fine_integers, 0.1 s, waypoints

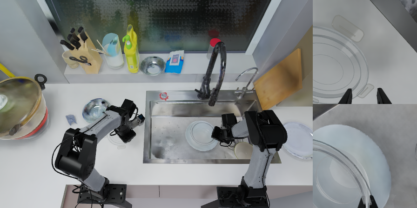R 334 -266 111, 32 14 -94, -33 -91 -25, 6. L 253 221 260, 0 -1 -100, -73 -69 1, 34. Camera -104 49 1167, 52 3 -85, 3 -100 -2
33437,-26579,11061,-28554,5461,-4341,574,25324,22076,25959,28776,-12440,-29,3354

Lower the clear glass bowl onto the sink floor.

33546,-26607,11225,-28469,5575,-4404,0,25342,22069,25957,28776,-12481,-150,3399
